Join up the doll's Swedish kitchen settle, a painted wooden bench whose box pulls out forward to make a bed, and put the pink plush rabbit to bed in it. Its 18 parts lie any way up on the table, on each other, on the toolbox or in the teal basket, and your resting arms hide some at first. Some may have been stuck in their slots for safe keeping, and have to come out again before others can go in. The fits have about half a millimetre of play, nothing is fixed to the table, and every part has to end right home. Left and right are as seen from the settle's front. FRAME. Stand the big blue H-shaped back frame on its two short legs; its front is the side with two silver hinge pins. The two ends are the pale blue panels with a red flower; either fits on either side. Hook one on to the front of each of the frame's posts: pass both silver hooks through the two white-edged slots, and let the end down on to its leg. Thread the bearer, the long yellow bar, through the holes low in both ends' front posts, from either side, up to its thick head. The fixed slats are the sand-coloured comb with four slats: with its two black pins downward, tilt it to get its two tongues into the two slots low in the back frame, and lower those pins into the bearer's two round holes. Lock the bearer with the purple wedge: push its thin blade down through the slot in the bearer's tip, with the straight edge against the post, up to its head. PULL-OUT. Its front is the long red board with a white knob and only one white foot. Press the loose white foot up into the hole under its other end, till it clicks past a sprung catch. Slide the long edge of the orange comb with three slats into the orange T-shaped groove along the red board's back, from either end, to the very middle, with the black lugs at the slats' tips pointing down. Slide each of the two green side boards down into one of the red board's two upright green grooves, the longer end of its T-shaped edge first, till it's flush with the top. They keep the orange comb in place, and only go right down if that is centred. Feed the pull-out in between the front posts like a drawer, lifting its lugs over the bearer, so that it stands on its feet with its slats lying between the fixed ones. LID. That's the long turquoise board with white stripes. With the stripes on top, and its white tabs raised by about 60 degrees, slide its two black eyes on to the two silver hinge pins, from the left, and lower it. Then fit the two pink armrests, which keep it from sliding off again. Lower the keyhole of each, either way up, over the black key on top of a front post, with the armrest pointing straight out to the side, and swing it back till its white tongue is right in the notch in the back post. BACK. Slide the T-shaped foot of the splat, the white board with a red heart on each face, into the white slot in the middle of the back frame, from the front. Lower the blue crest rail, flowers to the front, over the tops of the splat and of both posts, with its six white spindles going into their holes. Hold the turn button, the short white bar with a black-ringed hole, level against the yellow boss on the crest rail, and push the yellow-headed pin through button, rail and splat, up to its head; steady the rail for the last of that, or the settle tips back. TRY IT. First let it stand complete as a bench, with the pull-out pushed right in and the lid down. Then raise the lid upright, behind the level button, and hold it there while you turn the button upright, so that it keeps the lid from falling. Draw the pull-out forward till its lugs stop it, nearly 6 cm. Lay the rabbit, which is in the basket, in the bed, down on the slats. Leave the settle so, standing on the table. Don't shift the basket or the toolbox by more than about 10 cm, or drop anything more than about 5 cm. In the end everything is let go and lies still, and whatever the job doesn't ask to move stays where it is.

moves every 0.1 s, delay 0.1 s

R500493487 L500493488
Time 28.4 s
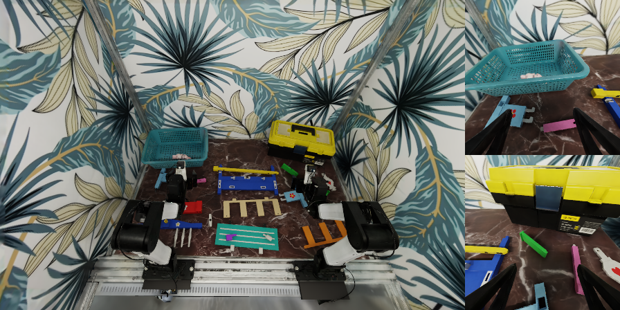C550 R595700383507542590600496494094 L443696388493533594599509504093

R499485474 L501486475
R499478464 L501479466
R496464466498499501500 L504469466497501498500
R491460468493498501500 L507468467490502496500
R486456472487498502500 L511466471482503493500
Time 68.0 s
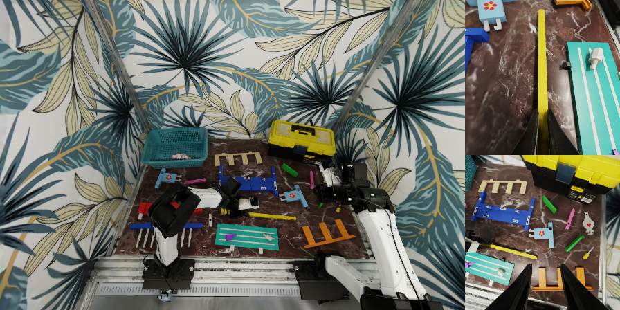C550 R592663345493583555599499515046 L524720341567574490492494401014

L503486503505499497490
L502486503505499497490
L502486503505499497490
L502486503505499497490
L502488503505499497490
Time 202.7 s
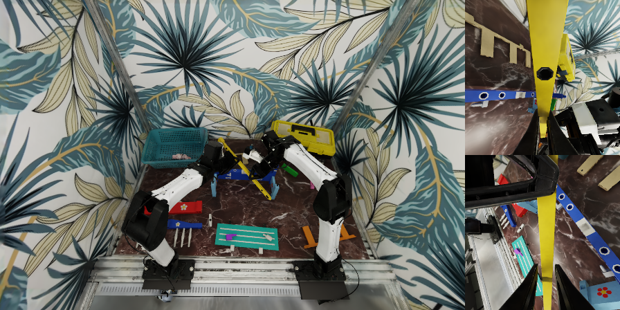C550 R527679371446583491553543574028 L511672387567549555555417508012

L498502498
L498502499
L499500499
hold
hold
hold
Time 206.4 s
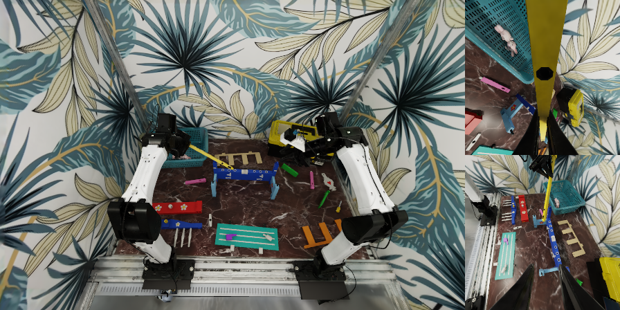C550 R553638367427565523521489597040 L454657397523574563546435560012

R512523520510488504500 L481519497490493499490
R509528518508488504500 L483519497490493499490
R510531520506489505500 L482519496490493499490
R511536520503491505500 L481520496490492499490
R510538518501493505500 L481520496490492499490
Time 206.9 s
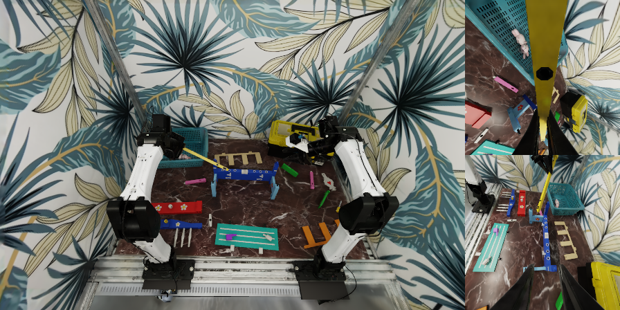C550 R560648377423561519510481598040 L447660395518579558542440568012

R508538516499493505500 L481519495490493499490
R507538514498494505500 L481520494489493498490
R507540513496495506500 L480520493489492498490
R506537510496496506500 L481520493489492498490
R506538507495497506500 L480521490488492498490
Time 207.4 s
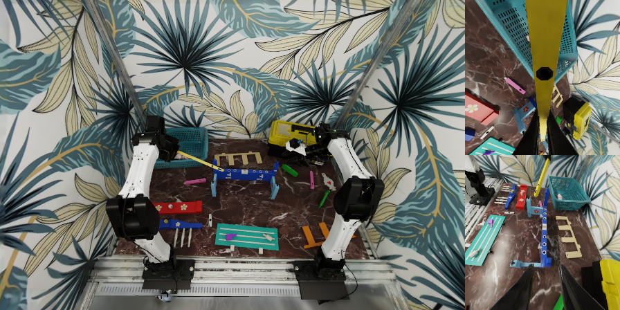C550 R564665385420558513504485599040 L441664393515583554536445575012

R506540506494497506500 L478524488487491498490
R505537504494498506500 L478524488487491498490
R505539503493498506500 L475529484485490497490
R505540501492499506500 L473535480483489496490
R504537500492499506500 L474537478482489495490
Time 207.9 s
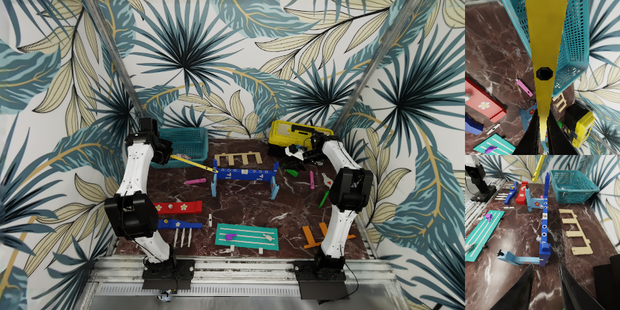C550 R567680389417556506503493600040 L432668390511588547529452583012

R502525498494499505500 L478543475481489494490
R500511496497499504500 L482547473480490493490
R499501495499500503500 L486550473480490493490
R499498495499500503500 L488550474480491492490
R499498495498500503500 L492550475481492492490
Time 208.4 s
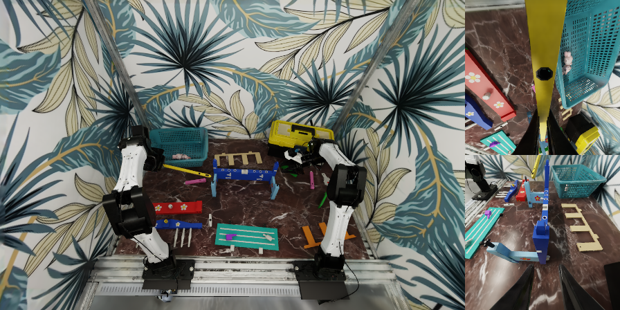C550 R568689390416554503502497600040 L423679383509594534517465592012

R499498494498500503500 L494550476482492491490
R499499494497500503500 L497549476483493491490
R499499495497500502500 L498548478485493491490
R499498496 L500548481486493491490
R500499498 L502548482486494490490
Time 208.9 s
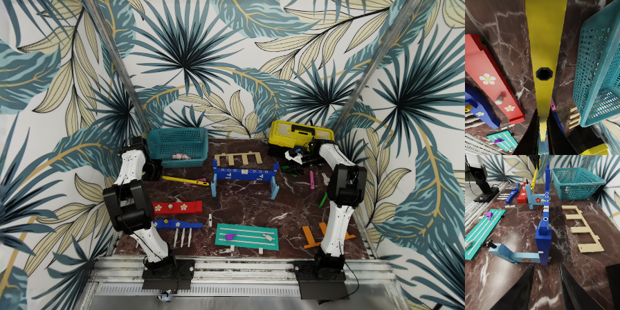C550 R568689389415552503502498600040 L419694376513597520509479597012

L504547484487494490490
L506542484488495491490
L506536485489495491490
L506526487491496493490
L505524488492496493490
